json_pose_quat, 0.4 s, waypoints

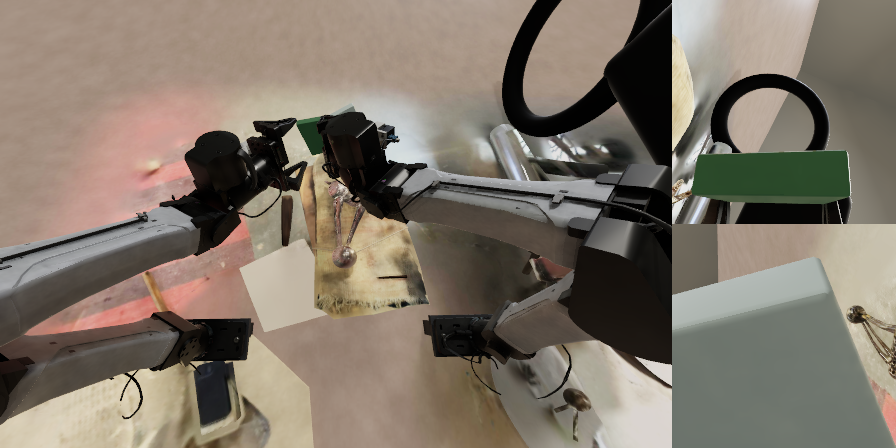R 417 20 450, 87 32 -38, -35 -16 -92, 71. L 382 88 462, 79 -55 -26, 39 12 91, 94. Camera 53 12 857, 35 -1 -93, -2 -100 0
{"right": {"position": [0.417, 0.020, 0.450], "rotation": [0.452, -0.688, 0.467, -0.324], "gripper": 0.071}, "left": {"position": [0.382, 0.088, 0.462], "rotation": [0.576, 0.636, 0.478, 0.189], "gripper": 0.094}}

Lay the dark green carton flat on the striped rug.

{"right": {"position": [0.418, 0.019, 0.463], "rotation": [0.465, -0.676, 0.468, -0.329], "gripper": 0.066}, "left": {"position": [0.415, 0.065, 0.450], "rotation": [0.579, 0.632, 0.481, 0.183], "gripper": 0.095}}
